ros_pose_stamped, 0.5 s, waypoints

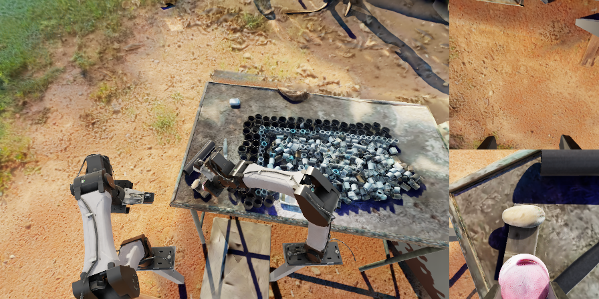R 253 74 78, 23 47 -85, 83 -55 -8, 37. L 159 349 172, 23 -3 -97, -97 5 -23, 51. Camera -159 25 955, 55 -2 -83, -3 -100 0
right_pose: {position: {x: 0.2532, y: 0.0740, z: 0.0777}, orientation: {x: -0.854, y: -0.445, z: -0.219, w: 0.159}}
right_gripper: {position: 0.0367}
left_pose: {position: {x: 0.1593, y: 0.3495, z: 0.1724}, orientation: {x: -0.685, y: 0.720, z: -0.089, w: 0.073}}
left_gripper: {position: 0.0514}

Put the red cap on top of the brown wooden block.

right_pose: {position: {x: 0.2530, y: 0.0832, z: 0.0574}, orientation: {x: -0.854, y: -0.441, z: -0.221, w: 0.163}}
right_gripper: {position: 0.0337}
left_pose: {position: {x: 0.1592, y: 0.3492, z: 0.1724}, orientation: {x: -0.685, y: 0.720, z: -0.089, w: 0.072}}
left_gripper: {position: 0.0521}
